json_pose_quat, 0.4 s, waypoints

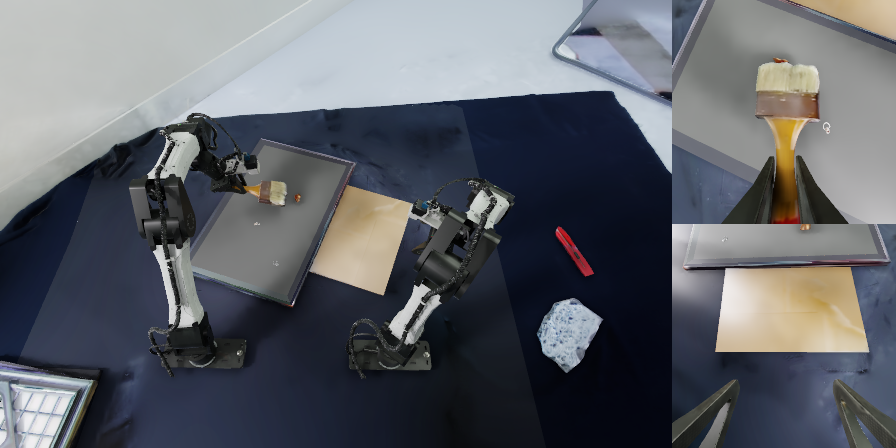R 287 -319 111, 22 60 -77, 94 -34 0, 93. L 451 182 98, 6 -49 -87, -100 -8 -2, 23. Camera -187 -98 956, 52 0 -86, 1 -100 0
{"right": {"position": [0.287, -0.319, 0.111], "rotation": [0.197, -0.770, -0.539, -0.279], "gripper": 0.093}, "left": {"position": [0.451, 0.182, 0.098], "rotation": [0.167, 0.707, -0.659, 0.195], "gripper": 0.023}}

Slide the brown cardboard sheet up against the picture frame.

{"right": {"position": [0.285, -0.315, 0.123], "rotation": [0.208, -0.763, -0.540, -0.290], "gripper": 0.094}, "left": {"position": [0.450, 0.182, 0.098], "gripper": 0.000}}
